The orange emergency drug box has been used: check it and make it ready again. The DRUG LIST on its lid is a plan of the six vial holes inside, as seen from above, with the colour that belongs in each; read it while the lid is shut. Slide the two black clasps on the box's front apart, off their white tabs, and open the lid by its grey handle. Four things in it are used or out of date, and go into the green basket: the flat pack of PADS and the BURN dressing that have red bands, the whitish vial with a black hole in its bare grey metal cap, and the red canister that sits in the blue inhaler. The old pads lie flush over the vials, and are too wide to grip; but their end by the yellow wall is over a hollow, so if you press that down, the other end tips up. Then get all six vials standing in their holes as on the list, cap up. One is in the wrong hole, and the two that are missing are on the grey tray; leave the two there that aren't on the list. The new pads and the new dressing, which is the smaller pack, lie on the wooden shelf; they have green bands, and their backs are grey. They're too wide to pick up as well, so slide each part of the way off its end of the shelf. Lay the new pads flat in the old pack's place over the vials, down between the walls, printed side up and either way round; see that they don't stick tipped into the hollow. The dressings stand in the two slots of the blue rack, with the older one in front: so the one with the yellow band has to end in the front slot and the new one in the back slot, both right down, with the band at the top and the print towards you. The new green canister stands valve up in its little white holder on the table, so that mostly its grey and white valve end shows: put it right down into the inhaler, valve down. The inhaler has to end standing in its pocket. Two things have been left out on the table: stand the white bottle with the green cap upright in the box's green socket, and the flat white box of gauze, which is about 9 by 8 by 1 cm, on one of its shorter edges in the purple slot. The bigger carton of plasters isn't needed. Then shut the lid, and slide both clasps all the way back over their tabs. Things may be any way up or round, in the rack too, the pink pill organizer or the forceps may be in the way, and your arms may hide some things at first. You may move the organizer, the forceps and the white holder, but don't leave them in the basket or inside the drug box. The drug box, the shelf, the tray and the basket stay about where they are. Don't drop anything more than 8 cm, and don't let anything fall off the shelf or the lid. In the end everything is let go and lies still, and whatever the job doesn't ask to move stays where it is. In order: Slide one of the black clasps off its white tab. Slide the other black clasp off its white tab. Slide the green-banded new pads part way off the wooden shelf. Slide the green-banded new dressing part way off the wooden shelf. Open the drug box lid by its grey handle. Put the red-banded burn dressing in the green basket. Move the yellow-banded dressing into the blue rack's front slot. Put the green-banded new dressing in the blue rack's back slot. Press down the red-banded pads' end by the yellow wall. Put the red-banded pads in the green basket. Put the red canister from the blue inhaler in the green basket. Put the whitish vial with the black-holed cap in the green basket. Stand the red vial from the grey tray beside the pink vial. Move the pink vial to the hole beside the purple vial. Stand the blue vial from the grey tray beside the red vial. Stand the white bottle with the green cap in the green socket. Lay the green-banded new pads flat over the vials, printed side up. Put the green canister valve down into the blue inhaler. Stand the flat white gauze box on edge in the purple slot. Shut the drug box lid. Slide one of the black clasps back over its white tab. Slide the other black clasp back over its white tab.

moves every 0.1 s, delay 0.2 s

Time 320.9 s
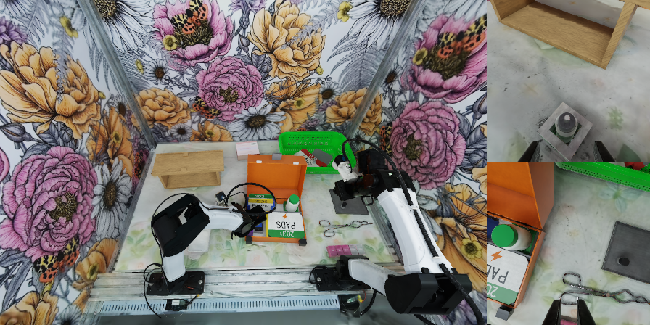C550 R587664355486588545596500528015 L475703359451549572581496558044

L498508509499496501500
L499509508499497501500
L497509507499497501500
L496510507499496501500
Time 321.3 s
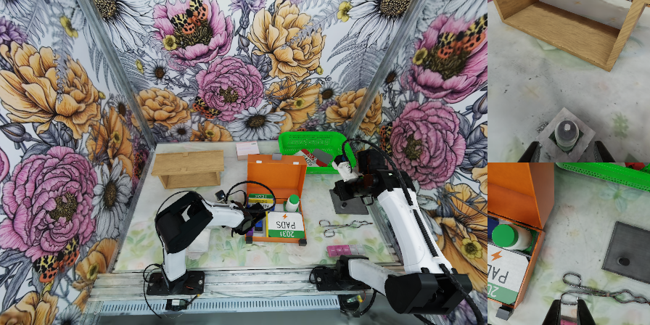C550 R587664355486588545596500528015 L474704361448549570579497561044

L497510507499496501500
L498510508499496501500
L498509508499497501500
L497509507499497501500
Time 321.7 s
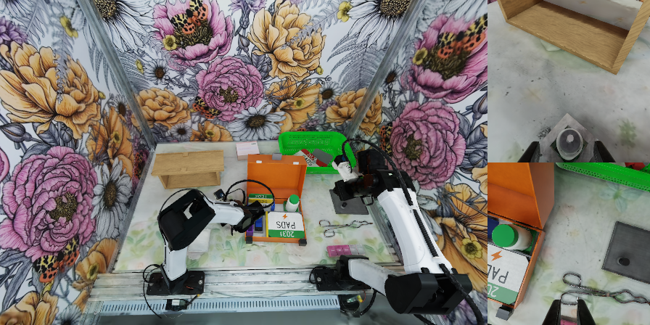C550 R587664355486588545596500528015 L472705363445549568577498563044

L498508505
L500507504
L502506504
L502506503
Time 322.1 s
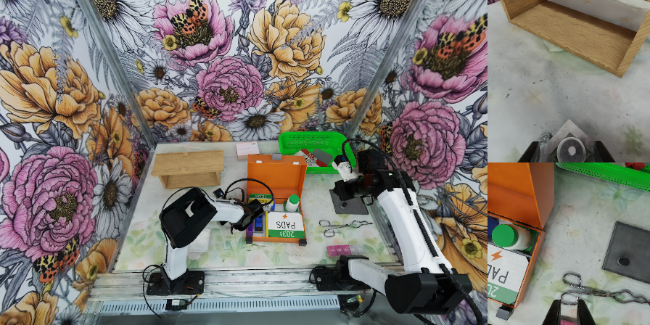C550 R587664355486588545596500528015 L471706364444549566576499565044

L502506503
L502506503
L502505503
L502503502
L502501502
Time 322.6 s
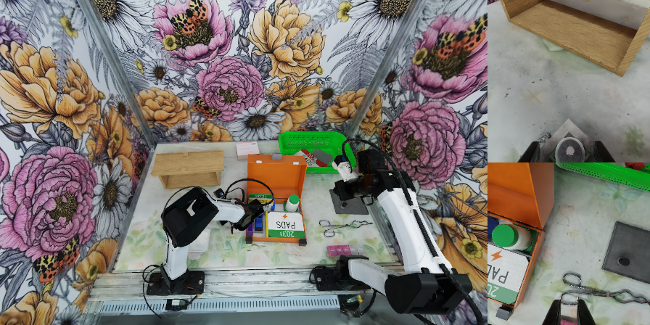C550 R587664355486588545596500528015 L471707364443549566576500565044

hold
hold
hold
hold
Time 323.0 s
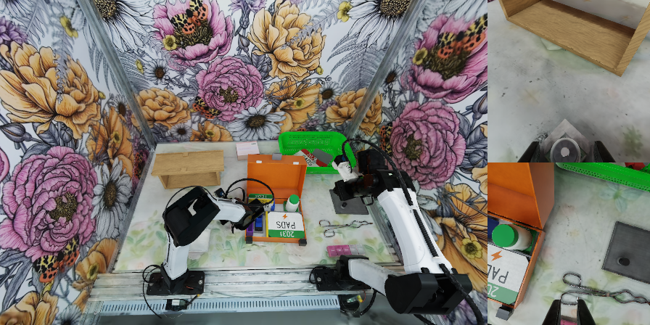C550 R587664355486588545596500528015 L471708365443549566576499565045

L500500500500500500460
L500500500500500500460
L500500499500500500475
L500500499500500500480
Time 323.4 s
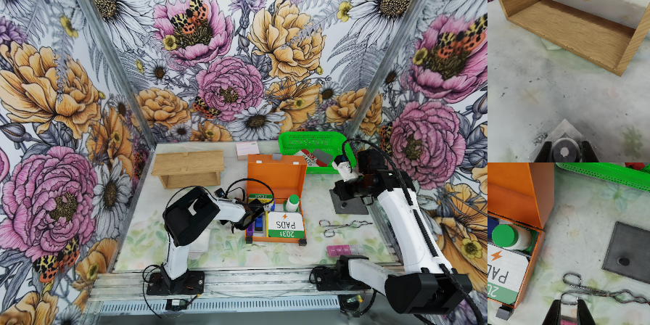C550 R587664355486588545596500528015 L471708365443549566576499565021

L500500499500500500480
L500500499500500500480
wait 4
R484500499501497505531 L498490499
R469500497502494511531 L497481498498500502490
R462499496503493513517 L497476497
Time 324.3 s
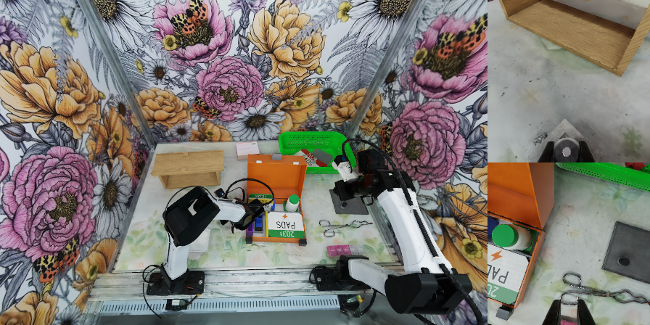C550 R586664355486588545596501529028 L471708365443549566575499566021

R457499496504492516500 L498469496500499498490
R455498498504492518500 L496468494502498495490
R459499500504493517500 L496472493502498495490
R457497501504493519500 L495477488503496490490
